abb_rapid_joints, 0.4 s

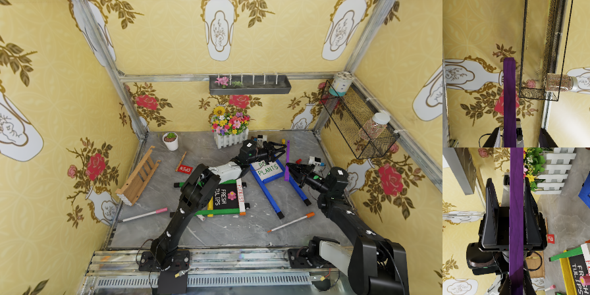R joints -12 61 23 31 -53 84, 312 -226 230, 72 68 -9, -7 -5 -100, 11. L joints -46 137 100 42 33 -98, 406 -220 231, 22 -97 6, 6 8 100, 36. Camera -140 64 889, 65 0 -76, -1 -100 -1
T_ROB_R: MoveAbsJ [-11.6,61.3,23.3,30.8,-53.1,83.8], vmax, fine, tool0;
T_ROB_R: g_MoveTo 10.5;
T_ROB_L: MoveAbsJ [-46.0,136.6,99.8,42.3,32.9,-97.6], vmax, fine, tool0;
T_ROB_L: g_MoveTo 35.6;

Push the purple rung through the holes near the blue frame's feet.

T_ROB_R: MoveAbsJ [-11.6,61.3,23.3,30.6,-53.1,83.8], vmax, fine, tool0;
T_ROB_R: g_MoveTo 0.0;
T_ROB_L: MoveAbsJ [-47.3,139.3,104.4,38.8,31.1,-97.4], vmax, fine, tool0;
T_ROB_L: g_MoveTo 36.4;
